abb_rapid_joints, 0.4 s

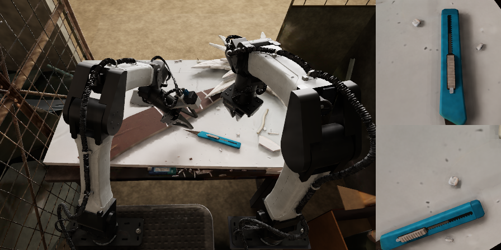R joints 13 99 79 -69 0 57, 310 -151 108, 2 0 -100, -70 -71 -1, 16. L joints -16 122 84 -55 55 96, 327 -16 54, -26 -77 -58, -94 33 -2, 43. Camera -117 -8 705, 55 1 -84, 0 -100 -1
T_ROB_R: MoveAbsJ [12.9,98.8,79.3,-69.2,0.4,57.3], vmax, fine, tool0;
T_ROB_R: g_MoveTo 15.7;
T_ROB_L: MoveAbsJ [-15.8,121.9,83.8,-55.2,54.7,96.0], vmax, fine, tool0;
T_ROB_L: g_MoveTo 42.9;

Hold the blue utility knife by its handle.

T_ROB_R: MoveAbsJ [13.1,99.5,79.3,-70.4,-0.2,58.3], vmax, fine, tool0;
T_ROB_R: g_MoveTo 15.3;
T_ROB_L: MoveAbsJ [-16.2,123.0,85.0,-59.0,57.7,97.2], vmax, fine, tool0;
T_ROB_L: g_MoveTo 43.4;
